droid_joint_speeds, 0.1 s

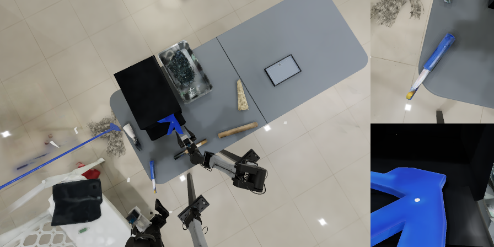R joints 36 111 47 55 45 5, 450 -56 150, 98 -17 -12, -16 -99 3, 56. L joints 13 77 99 -84 6 11, 277 278 319, 48 1 -88, 1 -100 0, 95. Camera 439 -65 960, 3 -4 -100, -66 -75 1

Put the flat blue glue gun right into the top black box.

[0.01, 0.00, -0.01, 0.01, 0.01, 0.00, 0.41, 0.00, 0.00, 0.00, 0.00, 0.00, 0.00, 0.00]
